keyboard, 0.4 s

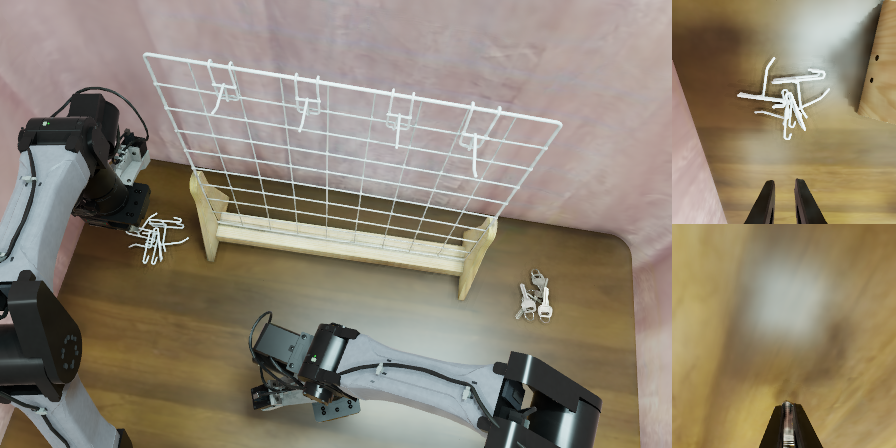R 2 901 110, 1 100 0, -23 0 97, 9. L -324 819 355, -1 100 -1, 99 0 -17, 16. Camera 947, 1 92 40, 100 -1 0

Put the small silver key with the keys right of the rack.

R> d13 w1 e4 x4
